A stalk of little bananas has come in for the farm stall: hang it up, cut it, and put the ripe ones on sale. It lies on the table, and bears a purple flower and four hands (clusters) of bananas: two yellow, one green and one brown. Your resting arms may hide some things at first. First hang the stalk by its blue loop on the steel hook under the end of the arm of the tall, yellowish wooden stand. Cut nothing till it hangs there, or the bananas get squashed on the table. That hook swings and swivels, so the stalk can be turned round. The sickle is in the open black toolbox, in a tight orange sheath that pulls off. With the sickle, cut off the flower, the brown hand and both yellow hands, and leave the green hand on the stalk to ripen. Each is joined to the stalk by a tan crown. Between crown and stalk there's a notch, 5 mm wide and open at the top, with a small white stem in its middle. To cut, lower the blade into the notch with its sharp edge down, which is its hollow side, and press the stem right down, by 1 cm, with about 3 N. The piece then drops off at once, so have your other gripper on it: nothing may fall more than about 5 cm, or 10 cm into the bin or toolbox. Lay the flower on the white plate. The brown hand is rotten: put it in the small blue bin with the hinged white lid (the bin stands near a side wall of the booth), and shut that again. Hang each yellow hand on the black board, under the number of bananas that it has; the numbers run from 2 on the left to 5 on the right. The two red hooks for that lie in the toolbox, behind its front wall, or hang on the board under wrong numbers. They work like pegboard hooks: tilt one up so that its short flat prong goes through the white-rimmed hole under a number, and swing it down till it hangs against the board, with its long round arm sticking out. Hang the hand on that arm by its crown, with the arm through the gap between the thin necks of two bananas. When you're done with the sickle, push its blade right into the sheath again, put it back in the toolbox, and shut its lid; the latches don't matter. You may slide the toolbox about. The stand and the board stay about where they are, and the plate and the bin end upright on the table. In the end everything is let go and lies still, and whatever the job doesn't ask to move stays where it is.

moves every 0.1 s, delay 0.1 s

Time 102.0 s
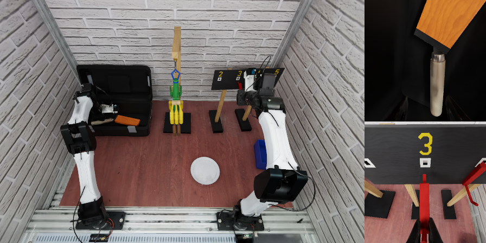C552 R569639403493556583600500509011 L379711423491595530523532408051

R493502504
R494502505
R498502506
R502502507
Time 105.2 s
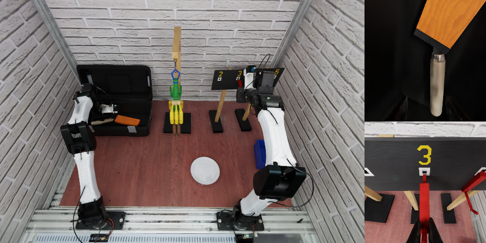C552 R569638407493554584600500508011 L379711423491595530523532408051

R499508497
R499506497
R499501498
R499499498
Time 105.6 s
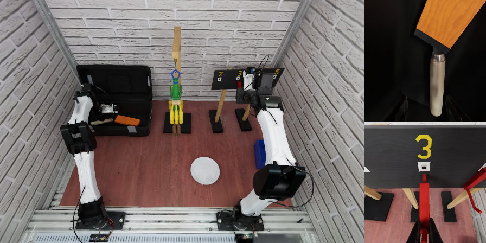C552 R569641407493556583600500508011 L379711423491595530523532408051

R499499498
R500499498
R500497498
R500496498
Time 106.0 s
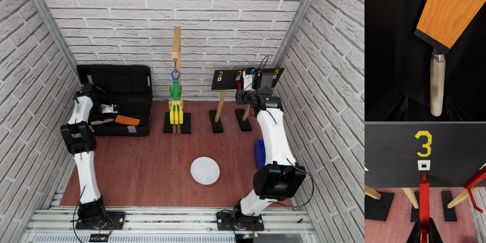C552 R569641407493556582600500508011 L379711423491595530523532408051

R499496498
R499497498
R500498499
R500499499
hold
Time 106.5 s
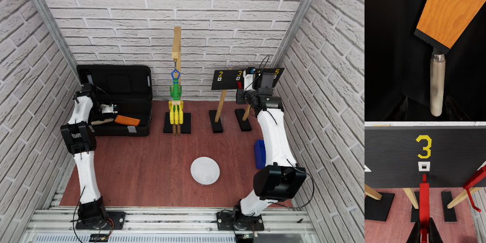C552 R569640406493555583600500508011 L379711423491595530523532408051

hold
R500499502501500500490
R500496503502500499490
R500494504503500499490
R501493505504500499490
R502491506505500499490
R501491506505500499490
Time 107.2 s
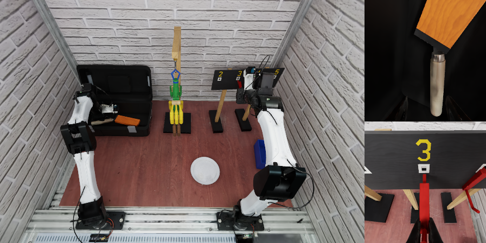C552 R569639407494554584600500508011 L379711423491595530523532408051

R501491506505500499490
R500491506505500499490
R501493505504500499490
R501493505504500499490
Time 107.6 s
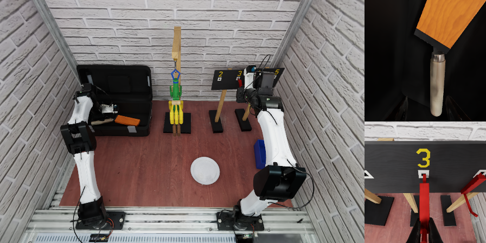C552 R569638408494552585600500508011 L379711423491595530523532408051

R501493505504500499490
R500493505504500499490
R501493505504500499490
R501493505504500499490
R501493504503500499490
R501495503
R501496502
R501496502
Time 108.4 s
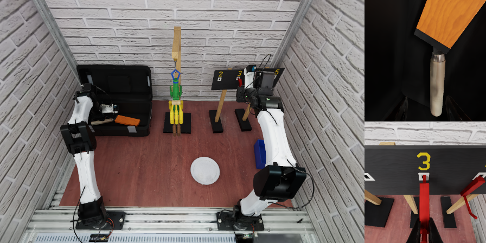C552 R569637408493551586600499508011 L379711423491595530523532408051

R501496502
R501496502
R501496502
R501496502
R501496502
R501496502
R500496502
R500496502
R500496504
R501496506
R501495508
R500495509
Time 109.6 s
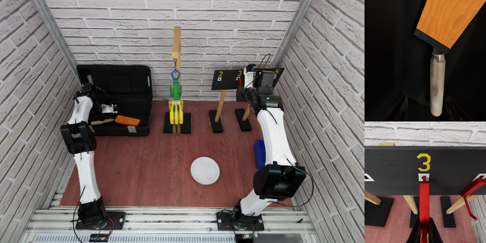C552 R569637409494551586600499508011 L379711423491595530523532408051

R499495508
R499494507
R499495506
R499495506
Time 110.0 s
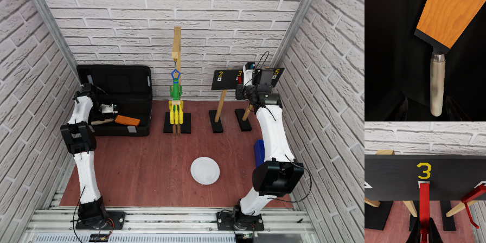C552 R569636412494551586600498508011 L379711423491595530523532408051

R499496503
R500497503
R500497503
R500497503
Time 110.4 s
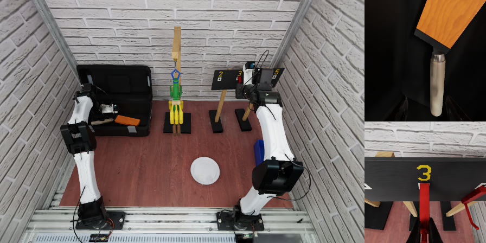C552 R569636412494551586600498508011 L379711423491595530523532408051

R500497503
R500497503
R500497503
R500497503
R500497503
R500497503
R500497503
R500497503
R500497503
R499498504505500501490
R499500504508499502490
R499501505510499503490
R500501505511499504490
R500501504511499504490
R500501504512499504490
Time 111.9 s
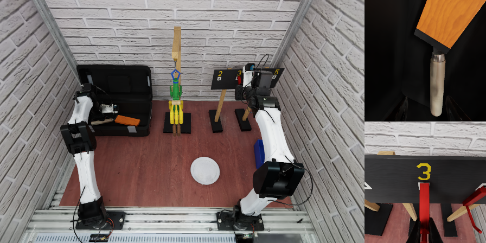C552 R569637413493545589600499509011 L379711423491595530523532408051

R500501504512500503490
R501501504512500503490
R501501503511500503490
R501500502511500503490
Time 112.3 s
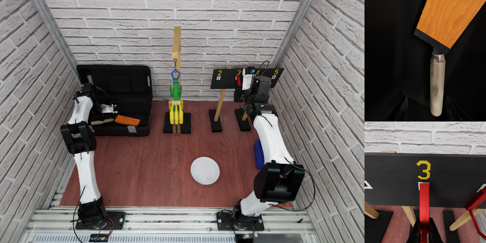C552 R568638414491535593600500510011 L379711423491595530523532408051

R502500501511501502490
R503500500511501502490
R503499500511501502490
R503499500511501502490
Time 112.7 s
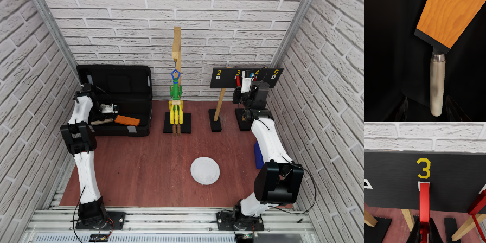C552 R568640416490525596599500511011 L379711423491595530523532408051

R503499500511501503490
R503499499511502503490
R504499498511502503490
R504499498511502503490
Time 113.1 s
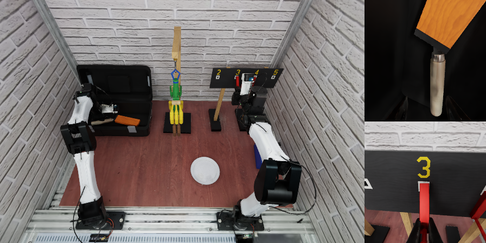C552 R567641417489515598599500511011 L379711423491595530523532408051

R504499499511502502490
R504499500512502502490
R504500500513501503490
R504500501515501503490
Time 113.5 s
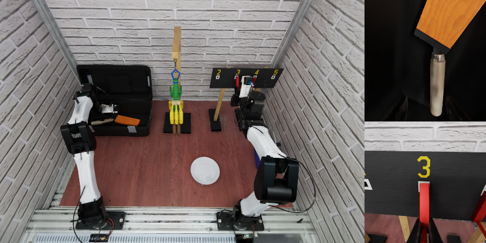C552 R567642418489504599599500511011 L379711423491595530523532408051

R503500501516501503490
R503499501516501503490
R504499501516502503490
R504499501515502504490
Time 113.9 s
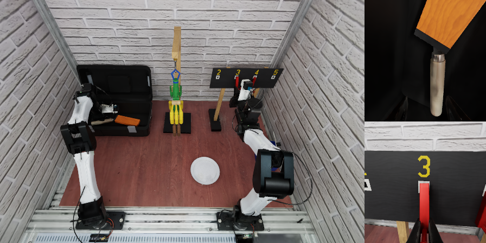C552 R567643420489488599599499511011 L379711423491595530523532408051

R503498501515501504490
R504498501515502504490
R504498501515502504490
R504498501515502504490
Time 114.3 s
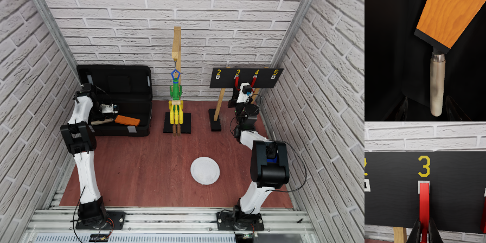C552 R567644422488473595599499512011 L379711423491595530523532408051

R505497499510502504490
R505497497506502503490
R504496496502502502490
R504496496
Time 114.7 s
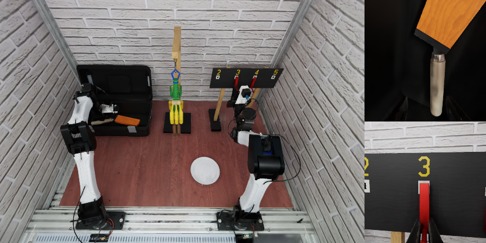C552 R567644423489463592599500512011 L379711423491595530523532408051

R504496496
R504496496
R504497496
R504497496
R504497496
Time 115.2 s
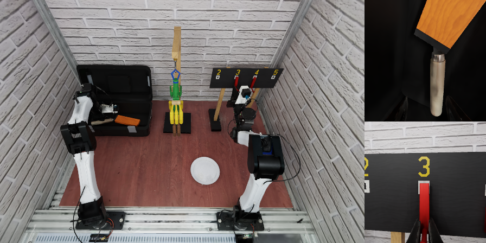C552 R567644423489463592599500511011 L379711423491595530523532408051

R504497496
R504497496
R504497496
R504497496
R504497494
R503497492
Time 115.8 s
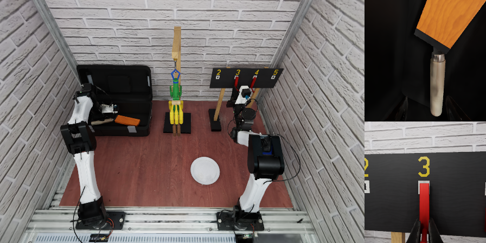C552 R566644423490462592599500511011 L379711423491595530523532408051

R503497490
R504497489
R504497488
R504497489
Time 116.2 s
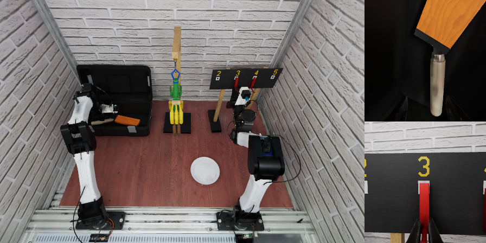C552 R566644421490462592599501511011 L379711423491595530523532408051

R504497489
R504497489
R505497491
R506497493
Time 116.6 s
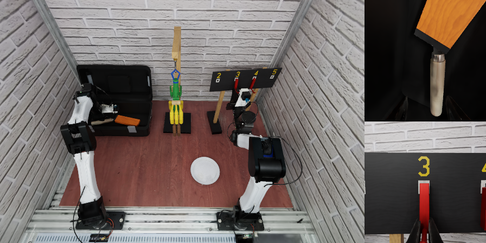C552 R566644419490462592599501512011 L379711423491595530523532408051

R506496495
R506496496
R506496496
R506497496
R506496496
R506496497
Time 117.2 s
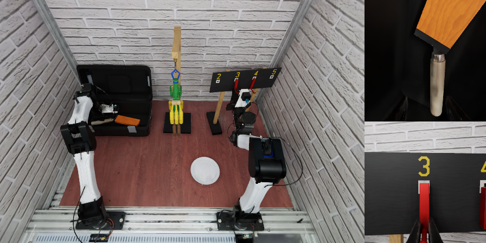C552 R565644418489462592599501512011 L379711423491595530523532408051

R506496497
R506497498
R506497498
R506497498
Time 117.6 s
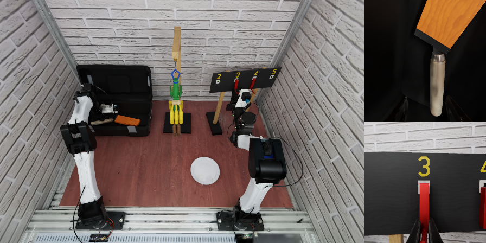C552 R565644418489462592599501512011 L379711423491595530523532408051

R506496498
R504498499500501500490 L504512501500500500492
R502499500 L507523501501500500492
R502499500500501500525 L506527501
R502499500500501500525 L504519505504500500500
R501502501498500500519 L501503512507500501500
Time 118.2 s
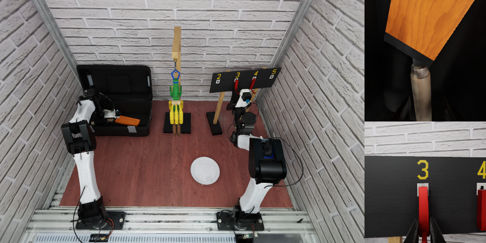C552 R567640416492457590600501510025 L381721420493596526524527407044

R493522511491497499500 L500500513507500501500
R493537496486495499500 L501502509505500501500
R497540475485496499500 L502504506
R498535468478495498500 L502504504
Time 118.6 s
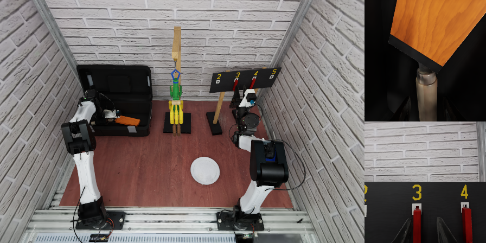C552 R569637411494453588600502507035 L380722422492595530523531408044

R498515470476493497500 L502505503
R496508479471491496500 L503505502
R494525486463490496500 L503505501
R493547501464492498500 L503505501500500500460
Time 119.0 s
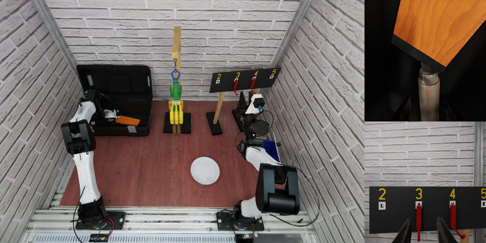C552 R571630397491460591600500509035 L380722423491595531523533408044

R492555512468493499500 L503505501500500500460
R492553517475494499500 L502503502500500500478
R494543514481495499500 L502503501500500500478
R494532511486496499500 L502503501500500500478
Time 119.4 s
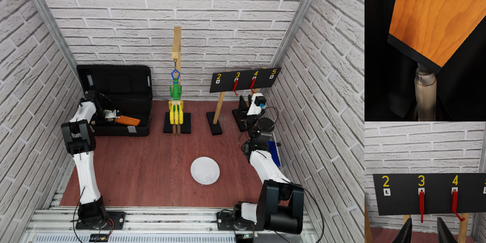C552 R570635395488477597599501513035 L380722423491594532523533408022

R495528510488497499500 L502484501
R496524508489497499500 L502465501502500500490
R497517506492498499500 L501446501504500501490
R498511503495499500500 L499432502508500501490
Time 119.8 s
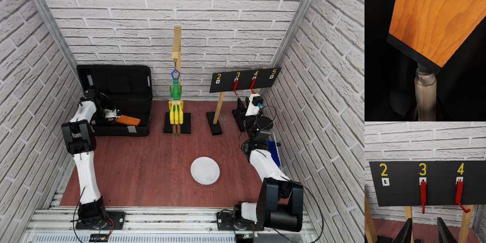C552 R569641397485485598599501515035 L381720423491595531523532408022

R499506502497500500500 L497420501512499502490
R500503501 L497409500515499503490
R500501500 L497403502519499504490
L496405502520500504490
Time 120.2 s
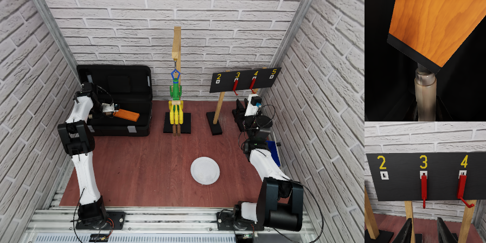C552 R569643398485489598599502516035 L382704423490592538522540411022

R501498500 L504417494517499503490
R501498499 L512430487513499502490
R501498499 L529447472508499499490
L541458461504498497490
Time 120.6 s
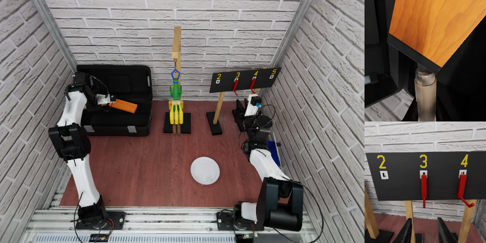C552 R569643398485489598599502516035 L384683421487586550521552417022

L545467451502497496490
L544470448502496496490
L538478445502495496490
L534483444501494497490
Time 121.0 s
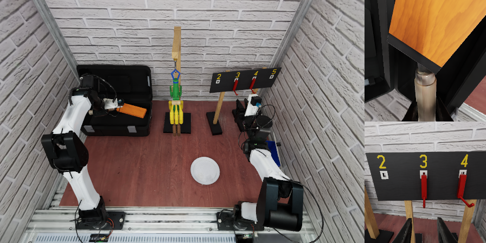C552 R569643398485489598599502516035 L401678405491588547522548415022

R480512489494492494506 L531491444501494497490
R461526479487484488506 L530495444501494497490
R445539469481477483509 L527503443501493497490
R436551463478473482506 L524506444501493497490
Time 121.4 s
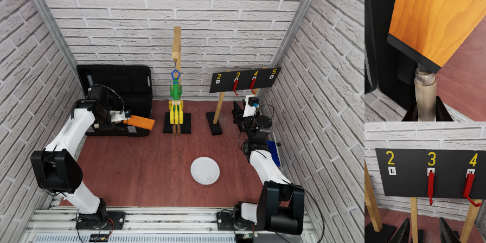C552 R564644395478494597597496522041 L414679384493590543525543413022

R436563462476471482508 L521512446501492497490
R437571461475470482506 L519516448501492497490
R439571458475468483509 L517521450501492497490
R439566454477466484506 L515525451500492498490
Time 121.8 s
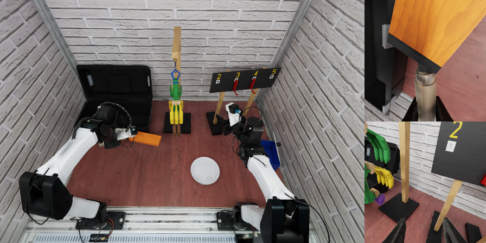C552 R545656385452516586585486550052 L424688362493592538529538412022

R440561451480465485508 L514529454500491499490
R439556451482464486506 L515533457500490499490
R439553452483463488509 L519537463500489500490
R440550453483463489506 L523539469500487501490
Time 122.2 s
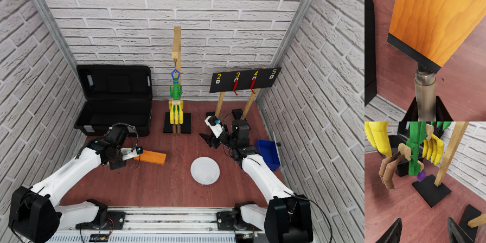C552 R526672371430538561561486578063 L430701343492595531531532411022

R442547454485463490508 L537534490501486502490
R443545454486463491506 L548530507503485503490
R445546454487464492508 L536517517505486502490
R446547454488465493506 L521500520508488499490
